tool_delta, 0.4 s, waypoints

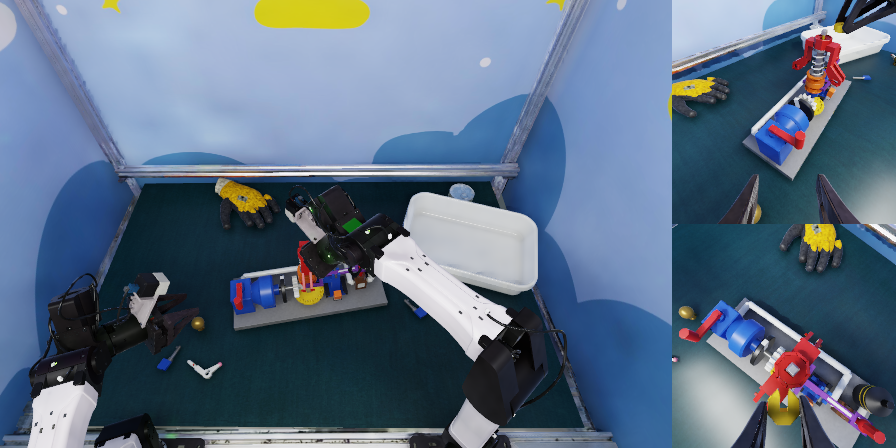R -49 650 456, -45 78 43, 70 1 72, 22. L -295 685 355, 65 38 66, 71 1 -71, 42. Camera 883, 0 77 64, 100 0 0

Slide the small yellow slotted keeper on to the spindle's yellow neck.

R502503506499501499478 L500500500500500499499
